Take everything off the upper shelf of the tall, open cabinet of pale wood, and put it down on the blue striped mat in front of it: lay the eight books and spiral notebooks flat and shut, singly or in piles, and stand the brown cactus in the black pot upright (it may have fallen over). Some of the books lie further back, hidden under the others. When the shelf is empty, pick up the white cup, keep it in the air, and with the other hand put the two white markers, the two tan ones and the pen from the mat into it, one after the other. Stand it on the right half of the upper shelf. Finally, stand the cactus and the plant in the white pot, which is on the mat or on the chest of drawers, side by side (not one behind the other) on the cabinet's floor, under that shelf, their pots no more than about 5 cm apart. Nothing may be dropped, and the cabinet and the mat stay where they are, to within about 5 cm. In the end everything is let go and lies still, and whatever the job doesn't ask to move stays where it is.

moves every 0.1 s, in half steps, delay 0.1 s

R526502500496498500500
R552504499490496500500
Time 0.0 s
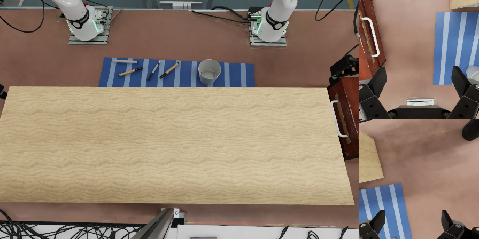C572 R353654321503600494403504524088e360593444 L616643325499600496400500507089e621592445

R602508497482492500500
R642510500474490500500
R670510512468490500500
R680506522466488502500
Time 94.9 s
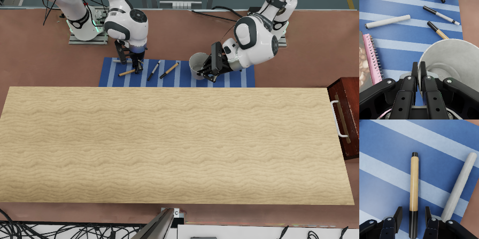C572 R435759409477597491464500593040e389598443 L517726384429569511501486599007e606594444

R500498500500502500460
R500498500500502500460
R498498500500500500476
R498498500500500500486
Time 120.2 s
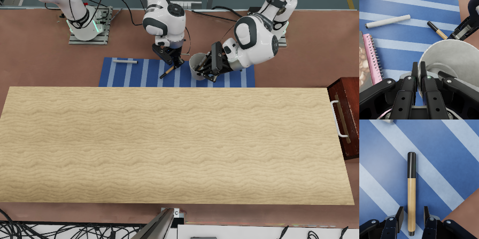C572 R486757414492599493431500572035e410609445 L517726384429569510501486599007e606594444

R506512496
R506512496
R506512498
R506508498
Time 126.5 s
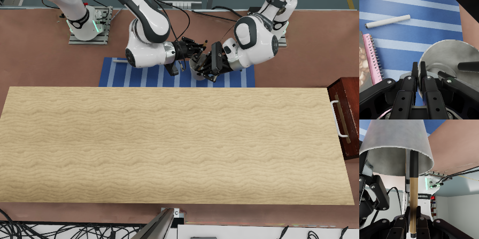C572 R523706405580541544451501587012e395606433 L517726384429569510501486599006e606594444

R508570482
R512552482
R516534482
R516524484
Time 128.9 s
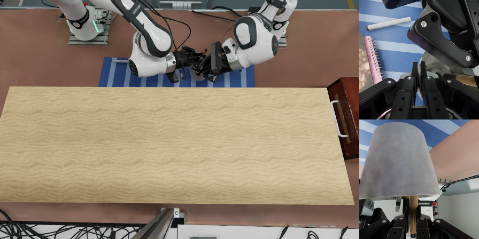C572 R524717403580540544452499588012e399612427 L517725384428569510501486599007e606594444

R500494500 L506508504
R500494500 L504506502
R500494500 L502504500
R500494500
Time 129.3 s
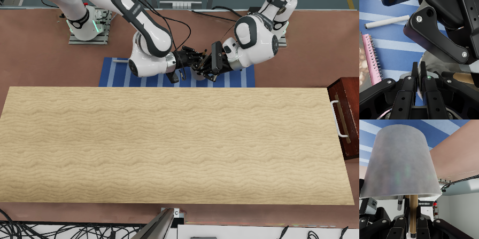C572 R524717403580540544452499588012e399612427 L517726385429569511501486599007e606594445

R500494500
R500494500
R500494500
R500496500
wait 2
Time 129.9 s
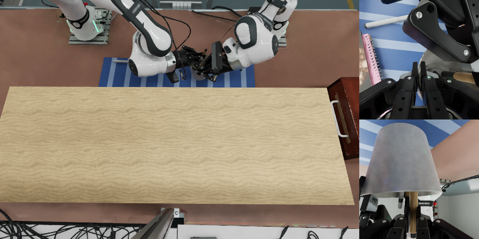C572 R524716402580541544452500588012e399612428 L517726385429569511501486599007e606594445

hold
hold
R498502502500500500523
R498502502500500500523
R498502502500500500523
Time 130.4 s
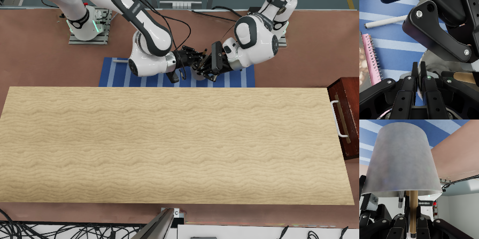C572 R524716402580541544452500588017e399611428 L517726385429569511501486599007e606594445

R498502502500500500514
hold
hold
hold
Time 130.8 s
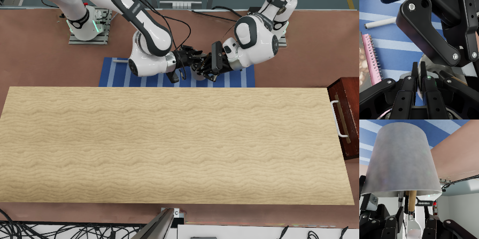C572 R524716403580541544452500588035e399611428 L518726384429569511501486599007e606594445

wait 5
R490480492
R478462486
R456454475490492502500
R432452467484484506500
R414482459468466512500
R406512457456452519500
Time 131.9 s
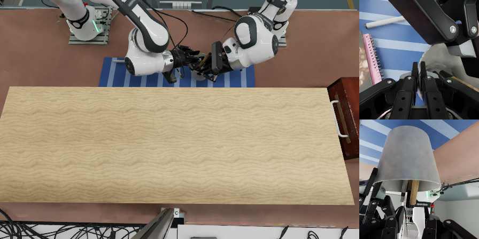C572 R519712399577546545447506585035e396608430 L518726384429569510501486599006e606594445

R404542457448444523500
R409556455444438523500
R415562453440434521500
R419566453438432521500
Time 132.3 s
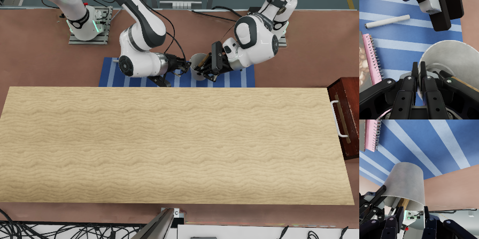C572 R503718392556568547425519563035e394606431 L518726384429570510501486599006e606594445

R419566451438432523500
R419568449436432523500
R419568447434432523500
R415570447434432523500
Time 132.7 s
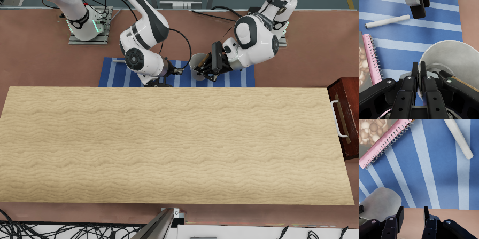C572 R489727385531588536406523526035e395606432 L518726384429570510501486599006e606594445

R409570451434432523500
R403568453434432525500
R406566459440438523500
R412564465446442521500
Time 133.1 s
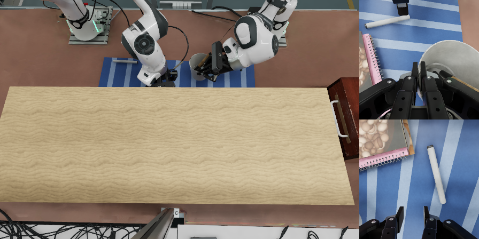C572 R478738376512599509402513486035e397606435 L518726384429570510501486599006e606594445

R436566479464460514500
R456570491480474510500
R474552494492486506500
R488536490496492504500
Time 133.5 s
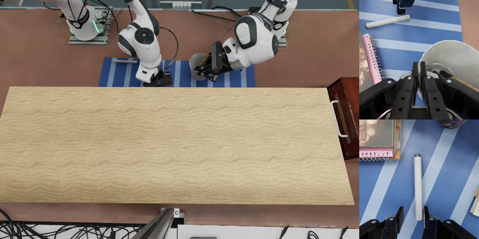C572 R469747373505600492406502466035e398605438 L518726384429570510501486599006e606594445

R494526486498496504500
R496522486498496504500
R496522486498496504500
R496522486498496504500
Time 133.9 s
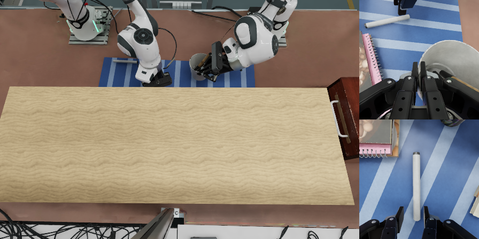C572 R468748374505599491406502465035e399606437 L518726384429570511501486599006e606594445

R498520488
R502516490
R506510492
R506502494
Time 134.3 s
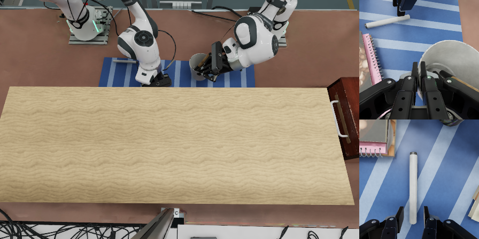C572 R467751373504599491407500464035e400607437 L518726384429569510501486599007e606594445

R504498496
R500496500
R498496502
R496496502
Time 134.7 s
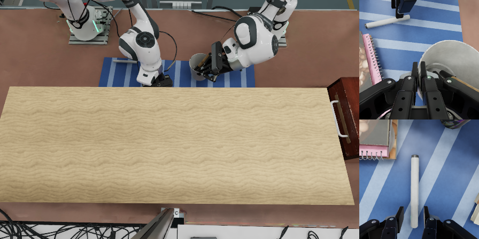C572 R468751372504599490407500464035e401608436 L518726384429569510501486599007e606594444

R496496504
R496496504
R496496504
R496496504
R496496504
R496496504
R496512504
R496526506
R496538508
R498548506
R502546502
R506542500
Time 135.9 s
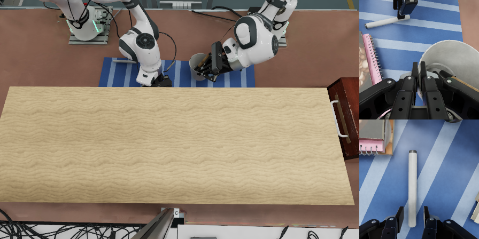C572 R467754373503600491407499463035e402608436 L517726384429569510501486599007e606594444

R508532498
R510522498
R510514496
R512510496
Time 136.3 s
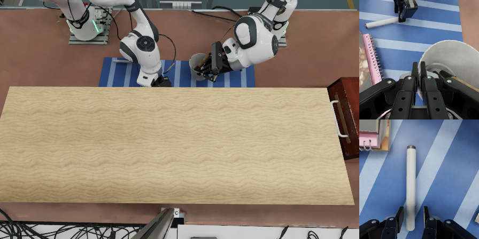C572 R466757373503600491407499463035e403610434 L517726384429569510501486599007e606594444

R512510496
R512510496
R510510496
R508510498
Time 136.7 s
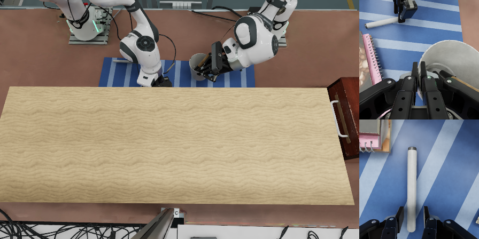C572 R467758373503599491407500463035e404610434 L517726384429569510501486599007e606594444

R506508498
R504504500
hold
hold
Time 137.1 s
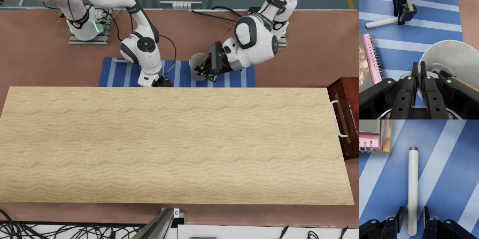C572 R468759373504599490407500463035e404611434 L517726384429569510501486599006e606594444

hold
hold
hold
hold
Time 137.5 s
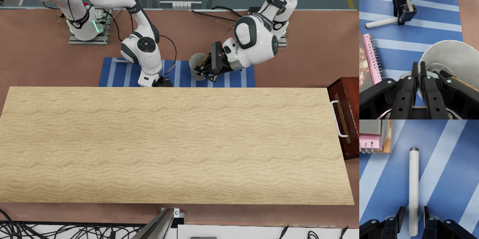C572 R468759373504599490407500464035e404611434 L517726384429569510501486599007e606594444

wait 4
R498498500500500500465
R498498500500500500465
R498498500500500500465
R498498500500500500480
